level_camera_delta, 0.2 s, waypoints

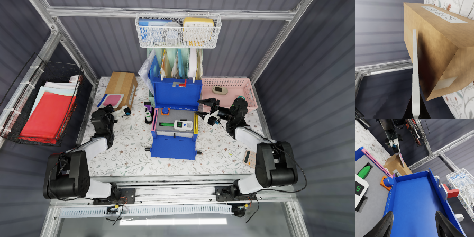R 112 622 385, -95 1 30, 14 -85 50, 57. L -370 707 440, -23 29 93, 7 96 -28, 5. Camera 850, 1 89 46, 100 -1 0

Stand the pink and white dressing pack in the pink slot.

R500500500500500500501 L514466496507496486495
